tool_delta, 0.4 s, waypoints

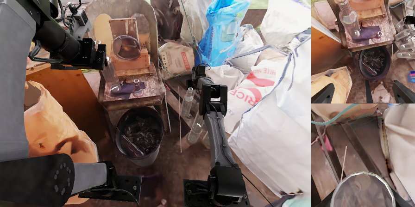R 239 748 711, -1 77 64, 100 0 1, 62. L -203 266 342, 4 87 49, 100 -1 -7, 92. Camera 576, -3 80 60, 100 3 0

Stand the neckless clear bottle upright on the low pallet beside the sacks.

R499498495501497499518 L500514526500500500487
